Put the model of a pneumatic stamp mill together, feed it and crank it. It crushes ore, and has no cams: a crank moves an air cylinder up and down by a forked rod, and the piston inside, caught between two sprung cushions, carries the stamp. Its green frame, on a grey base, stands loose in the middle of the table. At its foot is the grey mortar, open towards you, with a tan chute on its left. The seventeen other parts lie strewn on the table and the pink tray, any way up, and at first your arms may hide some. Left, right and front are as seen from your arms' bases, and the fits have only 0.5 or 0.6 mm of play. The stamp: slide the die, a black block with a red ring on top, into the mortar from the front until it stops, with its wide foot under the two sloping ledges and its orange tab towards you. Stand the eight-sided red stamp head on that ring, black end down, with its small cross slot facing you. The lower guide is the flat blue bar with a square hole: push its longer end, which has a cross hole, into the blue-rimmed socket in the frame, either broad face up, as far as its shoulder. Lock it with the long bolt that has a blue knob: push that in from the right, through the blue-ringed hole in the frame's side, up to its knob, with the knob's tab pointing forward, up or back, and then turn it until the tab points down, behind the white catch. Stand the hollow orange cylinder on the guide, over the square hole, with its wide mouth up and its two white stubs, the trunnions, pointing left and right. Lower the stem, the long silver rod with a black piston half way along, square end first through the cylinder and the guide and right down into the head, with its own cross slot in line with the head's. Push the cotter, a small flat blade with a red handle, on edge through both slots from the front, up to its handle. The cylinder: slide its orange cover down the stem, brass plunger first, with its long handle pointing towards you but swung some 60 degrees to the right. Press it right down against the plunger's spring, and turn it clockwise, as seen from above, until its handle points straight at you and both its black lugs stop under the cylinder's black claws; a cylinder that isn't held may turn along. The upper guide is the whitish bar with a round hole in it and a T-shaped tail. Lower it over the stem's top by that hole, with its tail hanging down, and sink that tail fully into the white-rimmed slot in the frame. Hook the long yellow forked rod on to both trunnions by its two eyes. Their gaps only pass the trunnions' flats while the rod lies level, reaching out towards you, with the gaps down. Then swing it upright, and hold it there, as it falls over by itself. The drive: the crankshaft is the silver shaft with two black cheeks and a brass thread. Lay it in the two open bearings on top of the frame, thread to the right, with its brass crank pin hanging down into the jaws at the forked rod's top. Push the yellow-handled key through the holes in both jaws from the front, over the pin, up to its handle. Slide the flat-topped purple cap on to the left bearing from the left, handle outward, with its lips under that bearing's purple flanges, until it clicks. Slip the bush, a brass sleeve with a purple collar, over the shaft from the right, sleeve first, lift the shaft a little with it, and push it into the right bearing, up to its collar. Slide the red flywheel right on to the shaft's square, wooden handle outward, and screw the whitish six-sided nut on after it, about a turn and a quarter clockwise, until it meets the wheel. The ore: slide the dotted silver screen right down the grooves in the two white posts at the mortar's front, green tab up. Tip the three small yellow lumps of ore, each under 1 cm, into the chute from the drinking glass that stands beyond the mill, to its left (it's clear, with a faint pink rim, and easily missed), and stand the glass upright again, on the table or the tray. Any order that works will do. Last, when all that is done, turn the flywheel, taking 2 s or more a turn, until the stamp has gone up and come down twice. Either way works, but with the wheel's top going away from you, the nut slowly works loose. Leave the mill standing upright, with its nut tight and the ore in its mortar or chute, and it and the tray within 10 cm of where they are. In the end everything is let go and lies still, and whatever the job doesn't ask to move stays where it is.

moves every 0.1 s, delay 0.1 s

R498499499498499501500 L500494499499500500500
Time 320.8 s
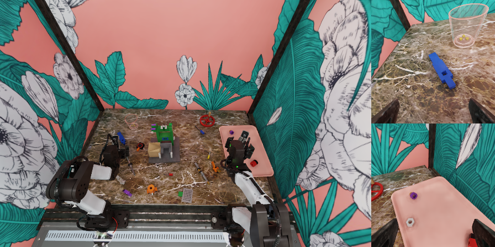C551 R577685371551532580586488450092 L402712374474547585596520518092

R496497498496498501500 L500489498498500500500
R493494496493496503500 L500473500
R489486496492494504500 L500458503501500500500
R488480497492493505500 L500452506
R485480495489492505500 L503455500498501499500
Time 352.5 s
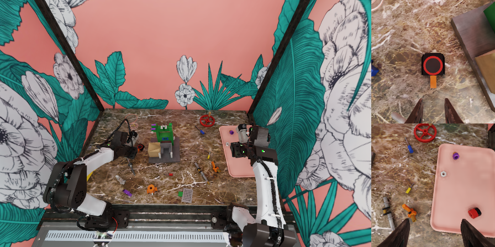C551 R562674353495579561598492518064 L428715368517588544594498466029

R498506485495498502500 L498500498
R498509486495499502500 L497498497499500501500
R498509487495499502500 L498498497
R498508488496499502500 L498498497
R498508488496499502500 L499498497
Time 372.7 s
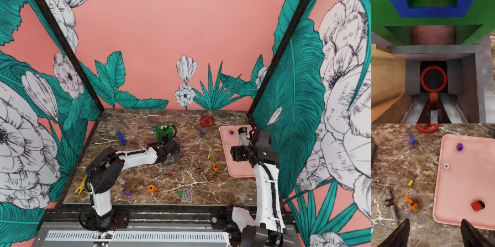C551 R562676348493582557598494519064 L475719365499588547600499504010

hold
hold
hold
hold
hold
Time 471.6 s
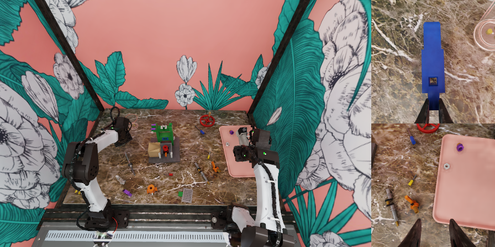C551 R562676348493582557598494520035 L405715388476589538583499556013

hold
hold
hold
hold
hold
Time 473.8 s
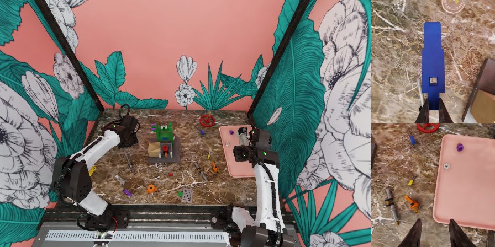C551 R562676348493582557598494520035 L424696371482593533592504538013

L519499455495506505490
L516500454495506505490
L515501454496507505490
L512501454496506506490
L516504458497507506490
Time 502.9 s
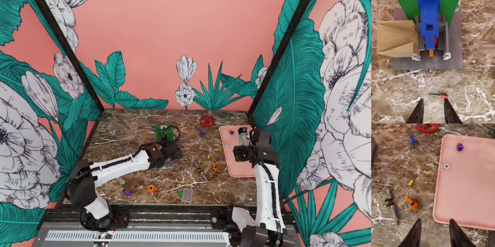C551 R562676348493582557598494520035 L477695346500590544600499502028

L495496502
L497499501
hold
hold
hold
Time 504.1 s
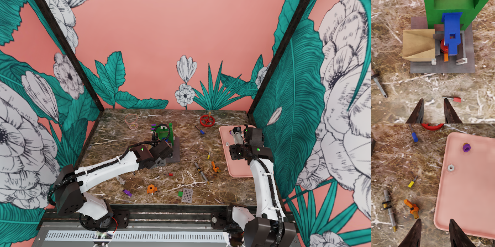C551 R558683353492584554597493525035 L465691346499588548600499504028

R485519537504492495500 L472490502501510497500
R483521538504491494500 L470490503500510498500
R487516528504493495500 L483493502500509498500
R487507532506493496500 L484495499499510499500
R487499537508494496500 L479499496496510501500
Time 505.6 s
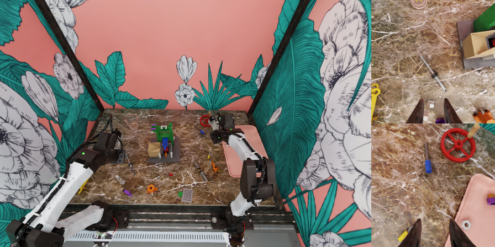C551 R540701387485582556585482549035 L422680344502588547600501493028

R479510531504492498500 L489475511506513495500
R478511532504491499500 L487481510504514496500
R478508531504491499500 L488485509503512496500
R479511528503491500500 L490486510503512497500
R481511523503493500500 L494487511503512496500
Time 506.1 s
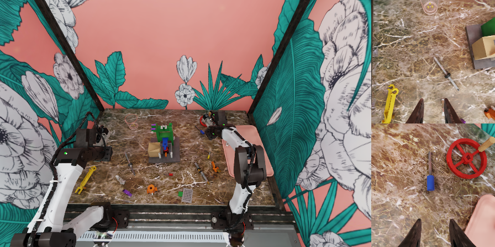C551 R534708397482582554581480556035 L410675345504587549600500490028

R484507520503494500500 L497488511503511496500
R487508517503497500500 L499488511504510497500
R489508515503498501500 L504488511505509497500
R491508515503500501500 L504488511505508497500
R492506513 L504488511505507496500
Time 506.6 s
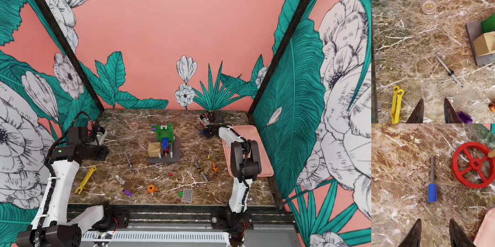C551 R532713401481582553579480559035 L406674345508588548599500484028

R493504509502500501500 L504489512505506497500
R494502506501500501500 L505491512506505497500
R494502503500499500500 L506492513506505498500
R495504500 L506492513507504498500
R495506499499499500500 L505493514507504498500
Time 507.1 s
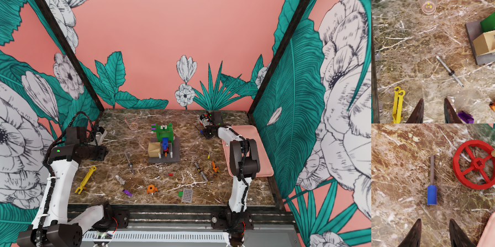C551 R532715402481583553579480559035 L406674345508587548599500483028

R495506499 L504493514507503498500
R495506499 L504493513507503498500
R495505499 L505494512506503498500
R495506499 L504494512506503498500
R495505499 L504494512506503498500
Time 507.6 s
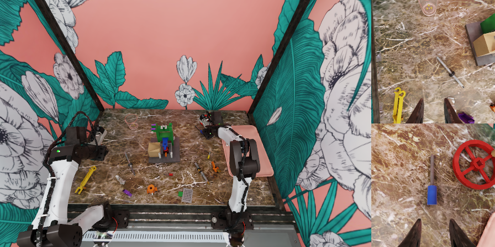C551 R532715402481583553579480559035 L406674345508587549599500483028

R496505499 L504494512506503498500
R496505499 L504494512506503498500
R496506499 L504493512506503498500
R496505499 L504493512506503498500
R496506499 L505494510505503497500
R496505499 L505495509504503497500
R496505499 L505495508504503497500
R496505499 L505495508504503498500
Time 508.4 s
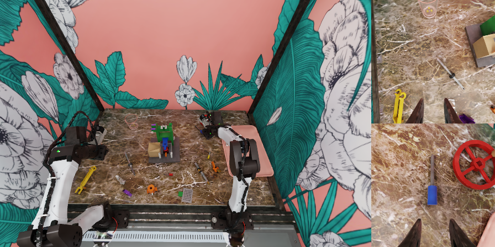C551 R532715402481583553579480559035 L406673346508586550599501483028

R496505499 L505495508504503498500
R496505499 L505496508504503498500
R496505499 L504496508504503498500
R497504500 L504495508504503498500
R499502500 L504496508504503498500
L505495508504503498500
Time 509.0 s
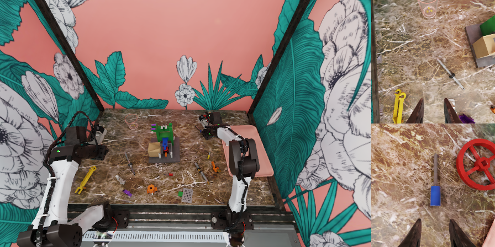C551 R531717402481583552578481559035 L406673346508586550599501483028

L505495508504503498500
L504496508504503498500
R501498498502500502500 L504495508504503498500
R503497494504499504500 L504495508504503498500
R505497491509498507500 L505496508504503498500
R507491491515497510500 L505496508504503498500
R508480497523498514500 L505496508504503498500
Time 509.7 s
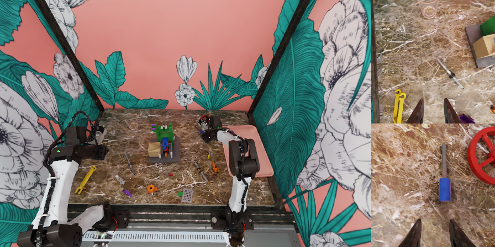C551 R530723397478583551578484561035 L406673346508586550599501483028

R509473506528498516500 L504495508504503498500
R507470510531497517500 L504495508504503498500
R506470510532496516500 L504496507503503498500
R504469510531496515500 L504497506502503498500
R504467511530496514500 L503497506502502498500
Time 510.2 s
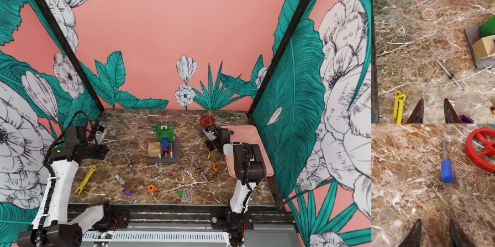C551 R534725392464566566580485559035 L406673347509585551598500482028

R501467515528497513500 L503497506502502498500
R500473515524497511500 L503497506502502498500
R497483515516498508500 L503497506502502498500
R496488514511499505500 L503497506502502498500
R497488514508500503500 L503497506502502499500
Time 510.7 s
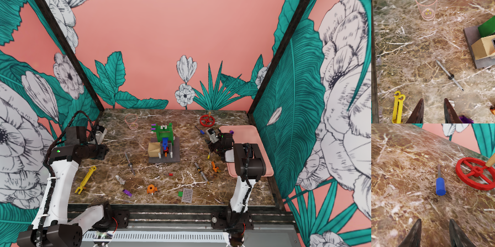C551 R534721394455545577580481557035 L406673347509585551598500482028

R498489514506500502500 L503497505502502499500
R498489515506500502500 L502498504
R496489516505500502500 L501498504
R495490515505500501500 L501498503
R496490512505500501500 L501498503
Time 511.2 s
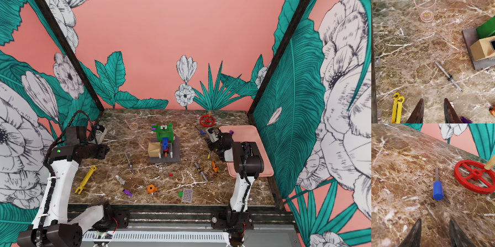C551 R534722397455543578580481556035 L407672347511585552598499481028

R498489510505500501500 L501498503
R500489509504501501500 L500498503
R501489509504501501500 L500498503
R501489509504501501500 L500498503
R501489509504501501500 L501498503
R500489508504501501500 L501498503
R500489509504501501500 L501498503
R501489508504501500500 L500498503
R501489508504501500500 L500498503
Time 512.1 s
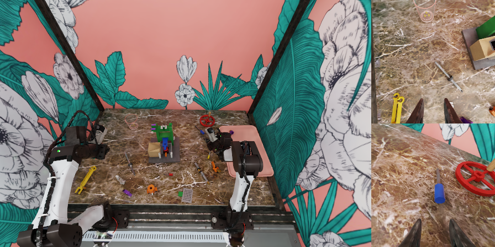C551 R533722398454542578580482557035 L407672347511585552598499481028

R501489508504501500500 L500498502
R501489508504501500500 L500498502
R501489508504501500500 L500498502
R501489508504501500500 L501498502
R501490508504501500500 L501498502
R500492506503500500500 L501498502
R500494504 L500498502
R500497502 L500498502
R500497501 L500498502
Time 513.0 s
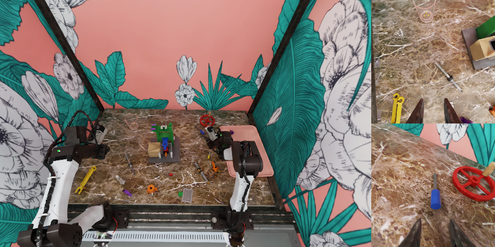C551 R533720399454540580580480556035 L407672347511585552598499481028

R500498500 L500498502
R500498501 L500498502
R498500504501500501500 L500498502
R496502508501501503500 L500498502
R493505513500501503500 L500498502
R492508514499501503500 L500498502
R495505511 L500498501
R496503509 L500498501
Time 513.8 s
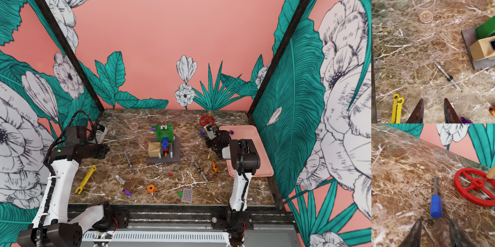C551 R530721403453539580581482556035 L407673348511585552598499480028

R497503508 L500498501
R496504508 L500498501
R496505508 L500498501
R498504505
R498503506
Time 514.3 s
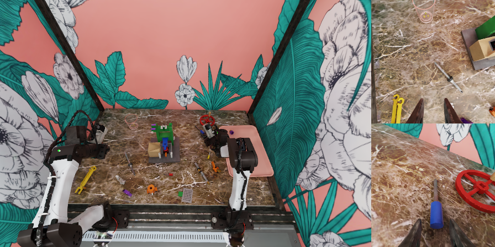C551 R529723406453539580581482556035 L407672348511584552598499480028

R498503507
R498503506
R499503503
R500503500
R501502500
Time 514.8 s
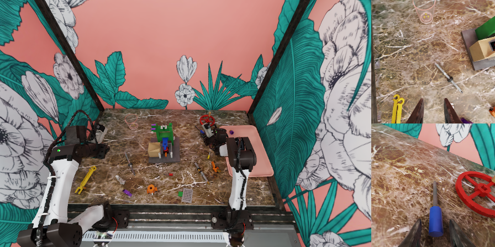C551 R528723408454538580581482556035 L407672348511584553598499480028

R501502500
R501502500
R500502500
R501502500
R500502500
R500502500
R500502500
R500502500
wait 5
R500499501501500501465
R500500500501500501464
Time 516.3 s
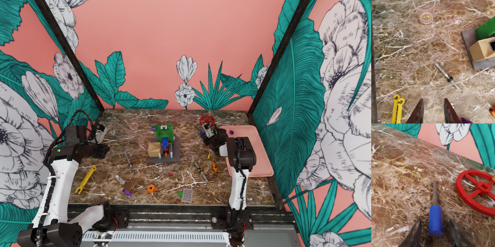C551 R528724408454539580582483555025 L407672348511584553598499480028

R500500500500500501485
R500500500500500500485
R500500499500500500485
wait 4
R500494499
R500487499
R500479499
R500471499
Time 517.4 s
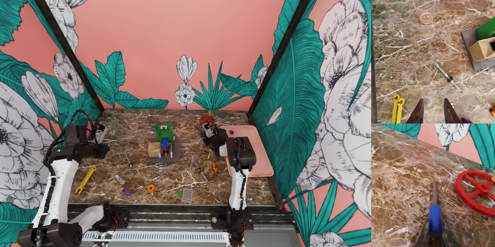C551 R528724408454538580582483555016 L407672348511584553598499480028

R500469499
R500471500
R500479500
R500486500
R500487501
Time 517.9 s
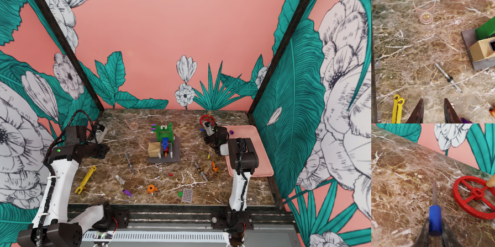C551 R528719407454539580582483555016 L407672348511584553598499480028

R500485501
R500484502
R500484502
R500484502
R500483502
R500483502
R500483502
R500483502
R500483502
